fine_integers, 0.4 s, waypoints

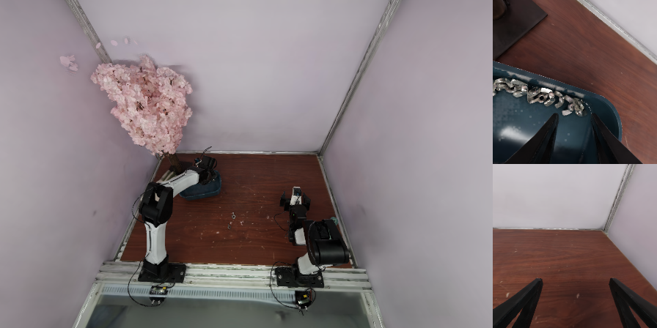R 363 -318 111, 97 -13 -22, -12 -99 7, 93. L 502 173 68, 55 10 -83, 49 -84 22, 47. Camera -101 -86 930, 63 3 -77, 3 -100 -1
36269,-31779,11077,23585,-717,18679,9264,50212,17349,6808,28183,8550,8907,4729

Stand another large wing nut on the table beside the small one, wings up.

36269,-31779,11078,23576,-716,18690,9262,51041,18039,4355,28189,7630,8793,1562
